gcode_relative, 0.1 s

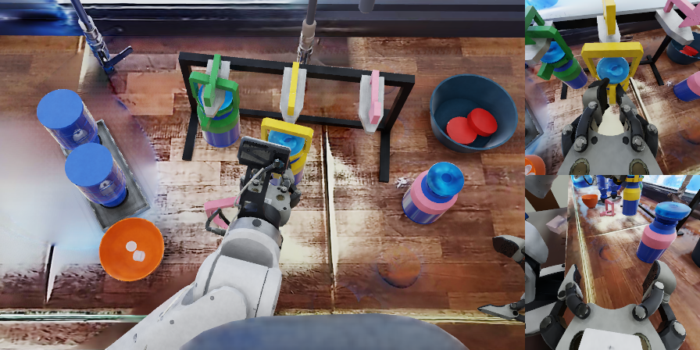R 330 -342 88, 35 92 -18, 93 -36 -1, 114. L 491 -8 156, 89 -23 -38, -25 -97 0, 10. Camera 166 20 893, 38 0 -92, 0 -100 0

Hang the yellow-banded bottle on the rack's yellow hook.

T1 G91 G1 X0.0 Y0.0 Z0.0 A0.0 B0.0 C0.0 S114.7
T2 G91 G1 X3.1 Y0.1 Z0.7 A0.0 B0.0 C0.0 S0.0
